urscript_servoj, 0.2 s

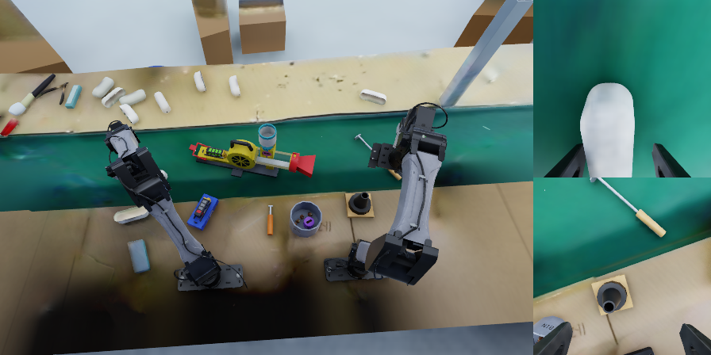R joints -22 70 79 -77 0 -2, 236 -321 233, 34 -13 -93, -35 -94 1, 92. L joints 32 132 106 -61 1 -71, 385 470 9, 4 2 -100, 97 22 4, 56. Camera -193 49 982, 48 -1 -88, -6 -100 -2
servoj([-0.3869, 1.2142, 1.3837, -1.3510, 0.0015, -0.0320]) # right
rq_move(1) # right
servoj([0.5576, 2.3011, 1.8493, -1.0655, 0.0151, -1.2429]) # left
rq_move(101) # left

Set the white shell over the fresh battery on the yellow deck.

servoj([0.5574, 2.3158, 1.8282, -1.0586, 0.0185, -1.2430]) # left
rq_move(100) # left
